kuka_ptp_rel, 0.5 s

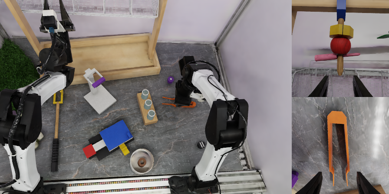R joints 4 115 86 -61 -1 103, 375 -282 48, 0 1 -100, -98 19 0, 58. L joints -15 125 87 80 -17 15, 574 211 388, 77 11 63, 14 -99 1, 37. Camera 5 -6 865, 42 -13 -90, -6 -99 11

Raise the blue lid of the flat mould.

R: GRIP(58.5)
L: PTP_REL {A1 0.85, A2 1.87, A3 4.79, A4 -4.10, A5 0.98, A6 -0.36}
L: GRIP(38.0)
